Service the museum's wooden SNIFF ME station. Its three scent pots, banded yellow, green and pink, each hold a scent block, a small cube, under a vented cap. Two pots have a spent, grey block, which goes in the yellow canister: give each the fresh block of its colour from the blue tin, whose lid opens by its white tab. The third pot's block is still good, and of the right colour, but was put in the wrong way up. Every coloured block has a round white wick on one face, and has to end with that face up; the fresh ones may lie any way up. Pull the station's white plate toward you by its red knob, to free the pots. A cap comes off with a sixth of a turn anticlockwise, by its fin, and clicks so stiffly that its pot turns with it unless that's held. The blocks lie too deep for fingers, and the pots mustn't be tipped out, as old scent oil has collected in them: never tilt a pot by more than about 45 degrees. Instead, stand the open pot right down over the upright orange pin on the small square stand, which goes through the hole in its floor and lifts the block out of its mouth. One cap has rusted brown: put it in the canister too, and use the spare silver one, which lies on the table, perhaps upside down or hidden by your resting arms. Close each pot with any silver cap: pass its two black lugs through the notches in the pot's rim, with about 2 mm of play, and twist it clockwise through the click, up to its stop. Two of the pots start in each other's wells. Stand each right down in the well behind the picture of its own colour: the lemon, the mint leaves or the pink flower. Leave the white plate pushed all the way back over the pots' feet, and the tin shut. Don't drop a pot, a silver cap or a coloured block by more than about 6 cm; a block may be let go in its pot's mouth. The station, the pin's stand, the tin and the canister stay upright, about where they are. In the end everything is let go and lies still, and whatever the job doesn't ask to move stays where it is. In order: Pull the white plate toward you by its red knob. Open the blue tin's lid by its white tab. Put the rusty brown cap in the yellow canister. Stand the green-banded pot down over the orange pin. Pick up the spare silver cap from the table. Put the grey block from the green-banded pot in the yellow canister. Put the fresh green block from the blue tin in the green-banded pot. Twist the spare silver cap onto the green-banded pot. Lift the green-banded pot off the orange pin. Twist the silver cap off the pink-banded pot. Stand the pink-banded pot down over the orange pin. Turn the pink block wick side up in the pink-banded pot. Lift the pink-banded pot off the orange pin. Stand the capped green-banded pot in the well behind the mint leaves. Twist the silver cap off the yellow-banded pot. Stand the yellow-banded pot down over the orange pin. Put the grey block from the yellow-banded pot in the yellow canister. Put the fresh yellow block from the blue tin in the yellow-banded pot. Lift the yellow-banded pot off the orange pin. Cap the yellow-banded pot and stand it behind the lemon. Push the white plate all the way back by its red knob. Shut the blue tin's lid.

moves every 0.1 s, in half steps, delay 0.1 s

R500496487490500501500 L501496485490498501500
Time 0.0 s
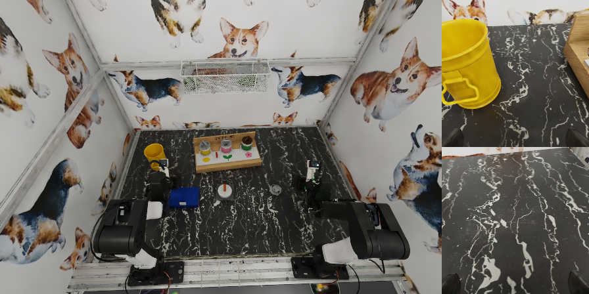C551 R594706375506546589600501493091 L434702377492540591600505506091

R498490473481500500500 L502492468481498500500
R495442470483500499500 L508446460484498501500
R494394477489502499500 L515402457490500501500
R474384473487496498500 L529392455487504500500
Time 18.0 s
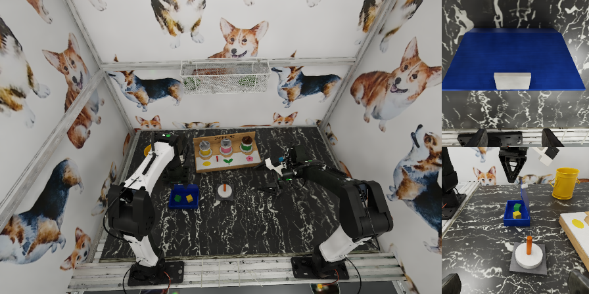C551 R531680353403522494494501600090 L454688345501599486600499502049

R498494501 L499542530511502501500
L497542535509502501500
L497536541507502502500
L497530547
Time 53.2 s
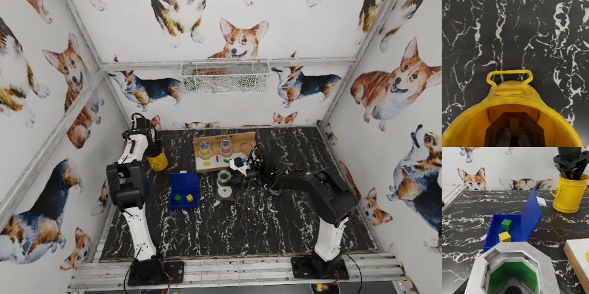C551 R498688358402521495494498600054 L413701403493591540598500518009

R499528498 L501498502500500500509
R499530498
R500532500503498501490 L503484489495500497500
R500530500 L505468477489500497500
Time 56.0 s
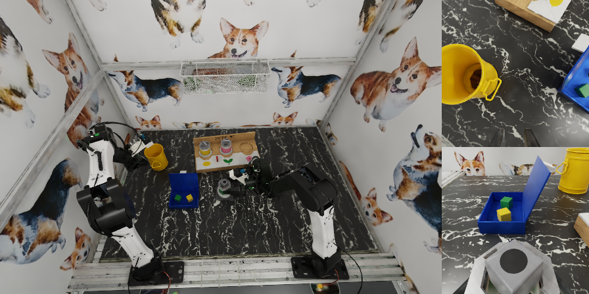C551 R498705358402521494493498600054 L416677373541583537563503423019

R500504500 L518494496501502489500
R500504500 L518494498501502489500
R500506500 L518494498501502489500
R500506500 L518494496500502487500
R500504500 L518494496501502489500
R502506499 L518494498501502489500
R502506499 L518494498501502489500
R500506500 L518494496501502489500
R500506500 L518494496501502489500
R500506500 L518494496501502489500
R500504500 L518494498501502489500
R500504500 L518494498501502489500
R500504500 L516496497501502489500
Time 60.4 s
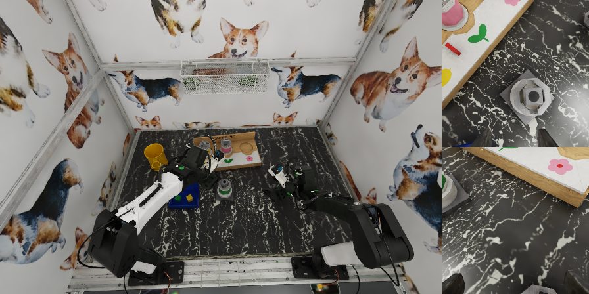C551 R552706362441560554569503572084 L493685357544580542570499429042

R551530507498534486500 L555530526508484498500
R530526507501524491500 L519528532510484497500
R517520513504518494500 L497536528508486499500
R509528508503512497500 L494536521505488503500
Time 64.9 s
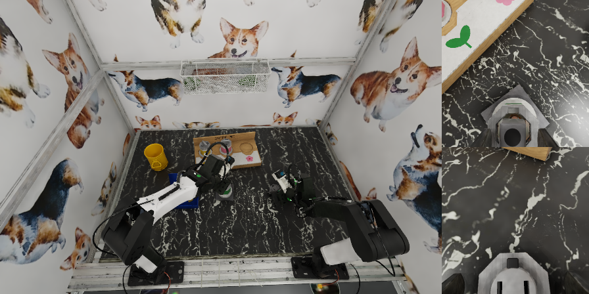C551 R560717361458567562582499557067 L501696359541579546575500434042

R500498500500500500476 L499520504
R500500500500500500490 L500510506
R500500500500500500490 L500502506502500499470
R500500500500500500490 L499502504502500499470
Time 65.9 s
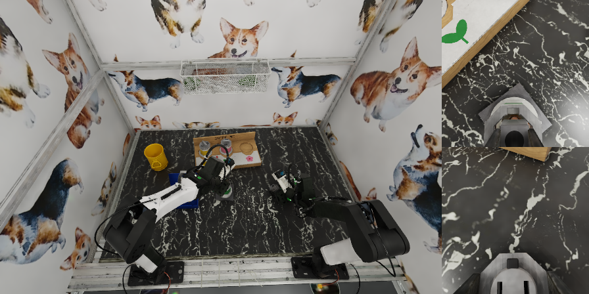C551 R560717361459567562583499556053 L501698359540579546575500434023

R492438488485506513490 L492488496497500503490
R479404507490508526490 L487474487492500507490
R464398518486516547490 L489440491494500506490
R453410517477520564490 L492410496
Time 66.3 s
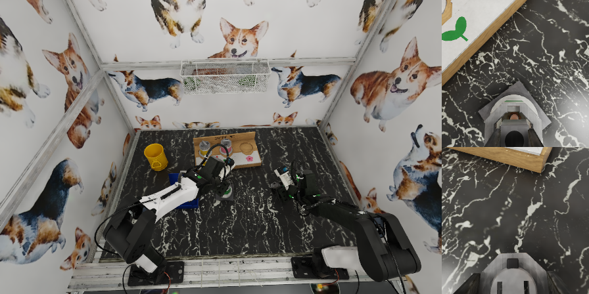C551 R558705362455564562585509552053 L501697358538581543575500434023

R449428512466524576490 L470402516500490500490
R445432512462524584490 L440408530501482497490
R445424518464526590490 L393440545496468499490
R443414525467528593490 L369462555492460502490
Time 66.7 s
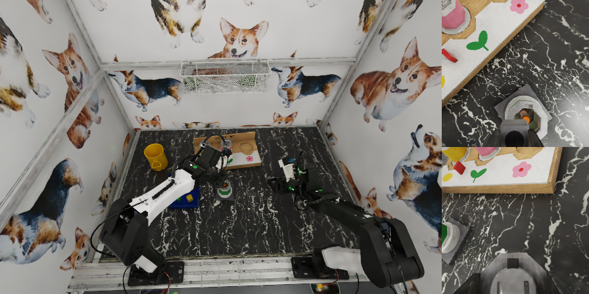C551 R552697362442556559581547535053 L493685363535581547581500441023

R442410529470530594490 L359472559490456501490
R442410529470530594490 L362472562490456501490
R445414526468530595490 L363474564490454501490
R451422522466530595490 L364484566488454502490
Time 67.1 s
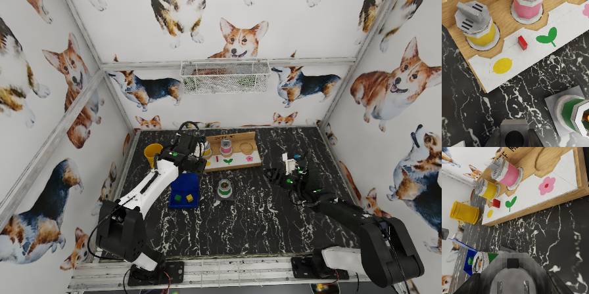C551 R544686366432537563557581513053 L469681375520583552594499465023

R453434517461530595490 L362492562484454503490
R455438517459530593490 L362492560484454503490
R460448513468524576490 L361490558484452503490
R466458513476518561490 L359488557484452503490
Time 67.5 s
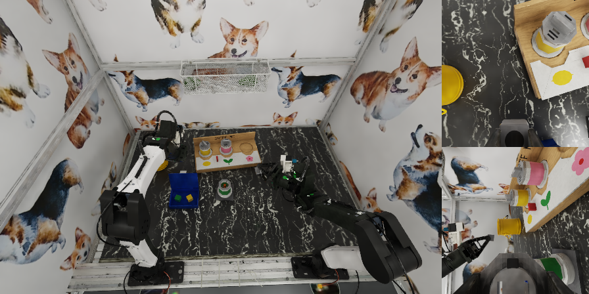C551 R536680366428523565523597491053 L449680386508586551599498487023

R483468514487514538490 L366486559488456502490
R496478514495510523490 L371486561490460503490
R504484513499508511490 L395494551492472502490
R503490510504506505490 L413498543494480502490
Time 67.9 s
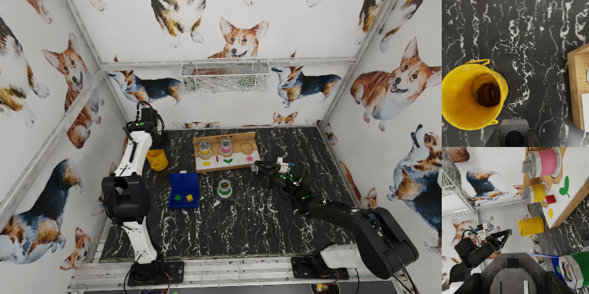C551 R532676366428515567503598481053 L424677400495587549599499512023

R503494510505504503490 L430508531496488501490
R502494508505504503490 L438512531501492502490
R502494508 L456522521
R502496508 L473526515
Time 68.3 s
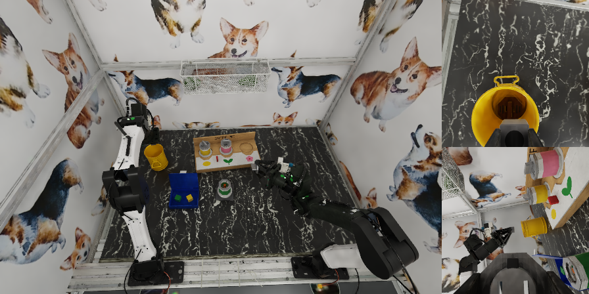C551 R533676366428514568501598481053 L415679404491588547598499519023

R500496506 L489526516
R500496506 L495532516505504503490
R500496506 L495550512
R502496508 L496564508501502502490
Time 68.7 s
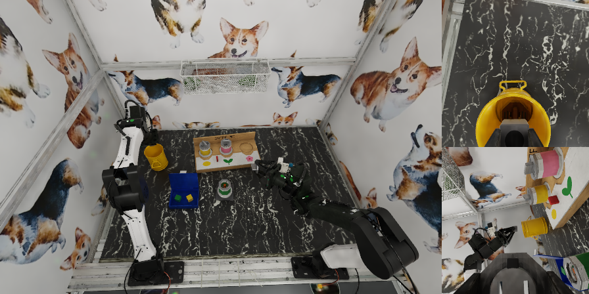C551 R533676366428514568501598481053 L413684405491588548598500520023

R502496508 L498558501500502500490
R502498506 L498550501500502500490
R502500506 L499528503
R502500506 L498508507
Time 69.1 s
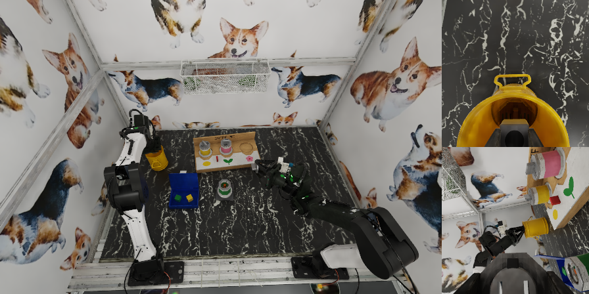C551 R533675367428513568500598482053 L413695404491589544598500520023

R502500506 L497496509
R502500506 L498496507
R501500504 L499498504
R501500504 L499498503
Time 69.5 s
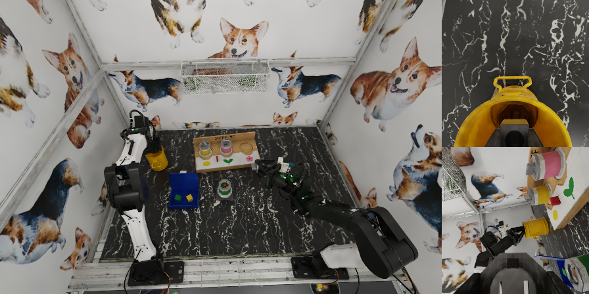C551 R533675367428513569500598482053 L413696404491589545598500520023

R501498504
R501500504
hold
hold
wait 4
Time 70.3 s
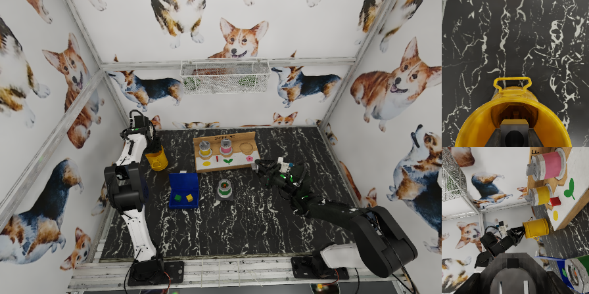C551 R533675367429513569500598482053 L413695405491589546598500519023

hold
hold
hold
hold
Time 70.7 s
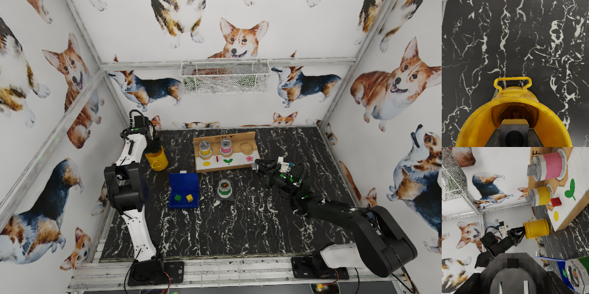C551 R533675367429512569500598483053 L413695405491589546598500519023

L500500500500500500514
L500500500500500500511
L500500500500500500507
hold
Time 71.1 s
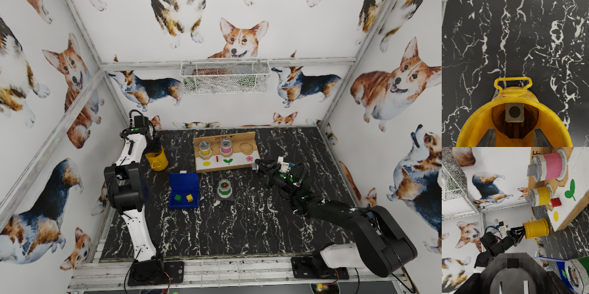C551 R533675367429512569501599483053 L412695405491588546598500519034

hold
hold
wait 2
L504484486494500500500
L506468473487500498500
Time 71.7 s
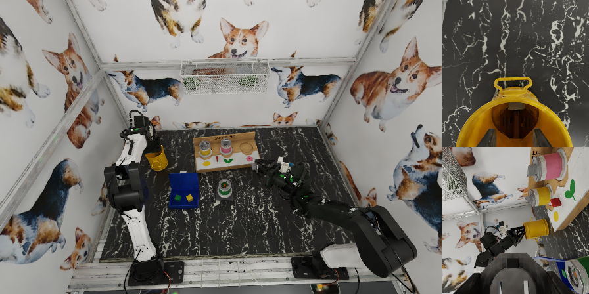C551 R533675367429512569501599483053 L412695405491589546598500519033

L506434473487500498500
L505406477491500499500
L505398488496506501500
L504406494497512503500
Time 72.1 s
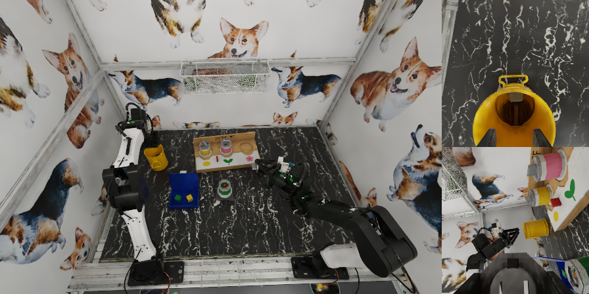C551 R533675367429513569501599483053 L413683404491588546598500519033

L513436483492530509508
L522464472488546514508
L540512434475566521505
L551530412471580526500
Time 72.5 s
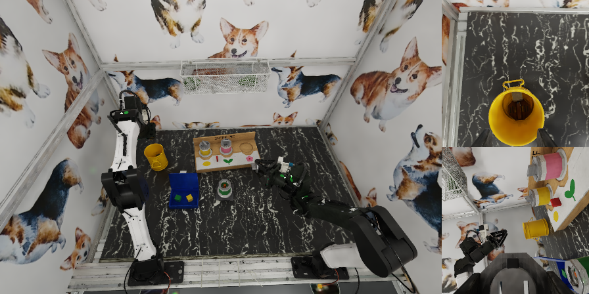C551 R533675367429513569501599483053 L414671404493587548600506505040

L563534395471592528500
L566518394476598529500
L570508404482602529500
L568512406482604529500
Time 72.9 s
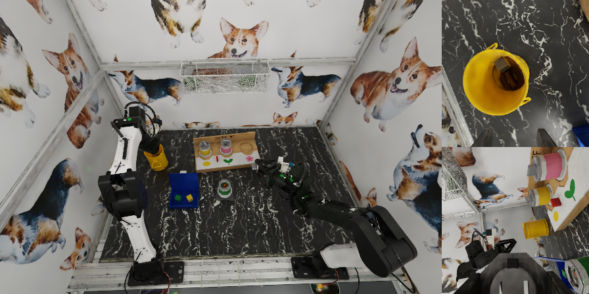C551 R533675367429513569501599483053 L421679389499594534592515463040

L565520403480604528500
L561524404478602528500
L558524401476600531500
L556524400476600531500
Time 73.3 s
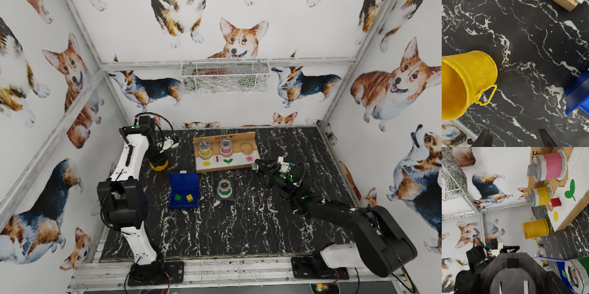C551 R533675367429513569501599483053 L432684374502597522554518418040

L553522399476598531500
L549522400476598531500
L552524407480594530500
L553526417484590528500
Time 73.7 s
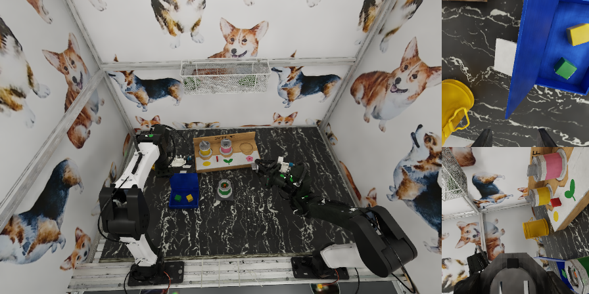C551 R533675367429513569501599483053 L440689363497599514513514402040

L546546428487576523500
L537566440490562520500
L516576459492538513500
L501572477495520510500
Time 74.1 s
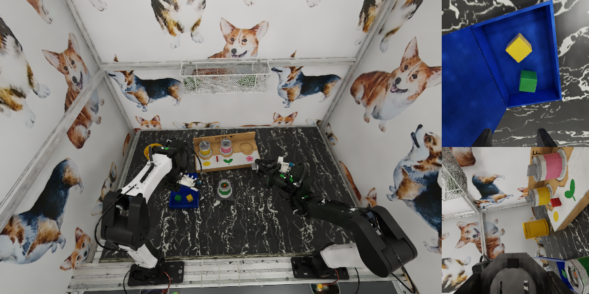C551 R533675367429513569501599483053 L449701350491599506471503404040

L495554497499510504500
L494546502
L493542498497502503500
L489544491493500504500
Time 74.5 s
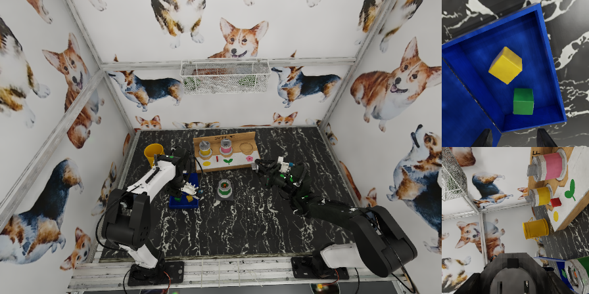C551 R533675367429513569501599483053 L449707351490599508467505406040

L490532489491500505500
L492520488491500505500
L494510487493500504500
L494508483493500504500
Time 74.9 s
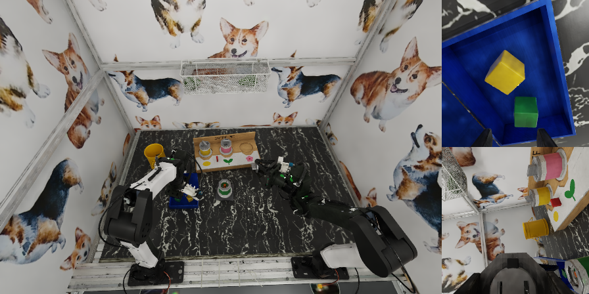C551 R533675367429513569501599483053 L448711351490599508467504406040

L494508483492500502500
L494506481490500503500
L494506481490500503500
L493506479490500503500
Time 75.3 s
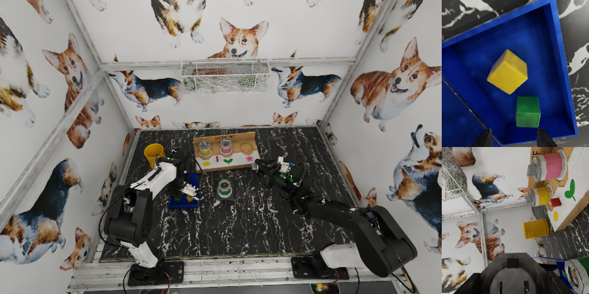C551 R533675367429513569501599483053 L448711352490599509467505406040

L494506481490498503500
L494506481490498503500
L495506478490498503500
L496506480490498503500
L494506481490500503500
L496506480490500503500
L496506480490498503500
L494506481490498503500
L494506481490498503500
L496506480490500503500
L496506480490498503500
L496506480490498503500
L496506480490498503500
L496506480490500503500
L496506480490500503500
L496506480490500503500
L496506480490500503500
L496506480490498503500
L494506483492498502500
L496504487
L497502490
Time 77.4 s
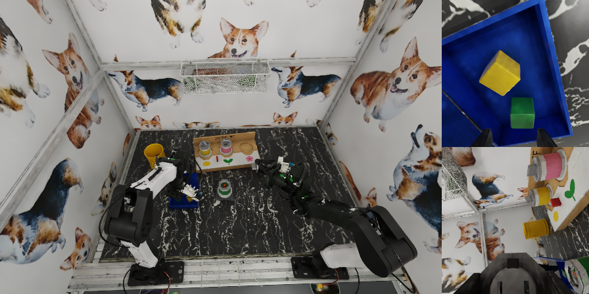C551 R533675367429513569501599483053 L448711350489599506467502406040

L497502490
L498502492
L498502492
L498502492
L498502492
L498502492
L498502492
L498502492
L498502494
hold
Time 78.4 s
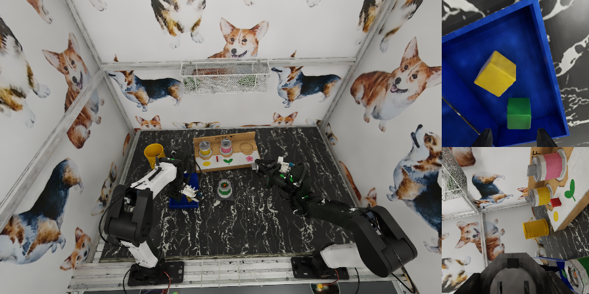C551 R533675367429513569501599483053 L448712349489599505467501406040

hold
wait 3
L501508502502502499500
L499516504
L500526506
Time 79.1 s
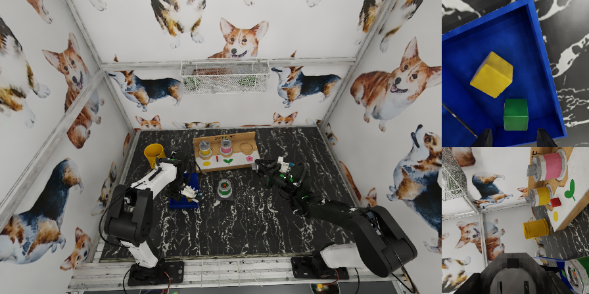C551 R533675367429513569501599483053 L447712349488599504467500405040

L500530513506502500500
L499532509504502499500
L501530508
L501518510
